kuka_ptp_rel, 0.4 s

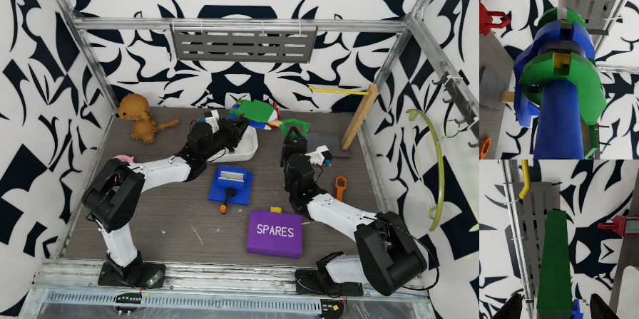R joints 30 76 33 40 32 93, 386 -183 256, 100 -4 -3, -3 2 -100, 55. L joints -35 105 63 39 10 -90, 433 -33 259, 71 -70 -4, 3 -3 100, 12. Camera -169 -36 925, 56 2 -82, 4 -100 0

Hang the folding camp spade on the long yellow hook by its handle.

R: PTP_REL {A1 0.06, A2 -0.11, A3 -0.07, A4 -0.02, A5 0.07, A6 0.01}
R: GRIP(55.9)
L: PTP_REL {A1 -0.02, A2 0.06, A3 0.08, A4 0.00, A5 -0.34, A6 0.06}
L: GRIP(0.0)
